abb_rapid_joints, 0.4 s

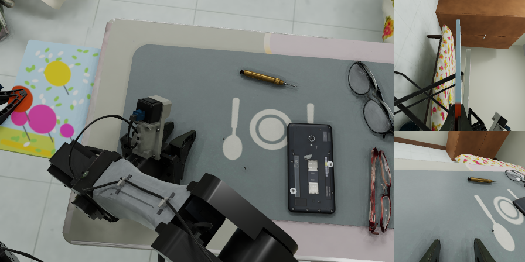R joints 69 139 94 -46 67 74, 302 83 23, 85 -35 -39, -25 -93 28, 41. L joints 51 137 50 2 87 -10, 316 382 -22, 78 -62 -6, 9 2 100, 5. Camera -1 -23 860, 35 9 -93, 25 -97 0
T_ROB_R: MoveAbsJ [68.8,139.3,93.6,-46.4,67.0,74.2], vmax, fine, tool0;
T_ROB_R: g_MoveTo 41.0;
T_ROB_L: MoveAbsJ [51.0,136.9,50.1,2.0,86.5,-9.5], vmax, fine, tool0;
T_ROB_L: g_MoveTo 4.9;

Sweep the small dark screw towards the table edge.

T_ROB_R: MoveAbsJ [68.3,145.1,105.2,-53.2,64.4,72.9], vmax, fine, tool0;
T_ROB_R: g_MoveTo 41.7;
T_ROB_L: MoveAbsJ [51.0,136.6,49.9,1.8,87.8,-9.7], vmax, fine, tool0;
T_ROB_L: g_MoveTo 0.0;
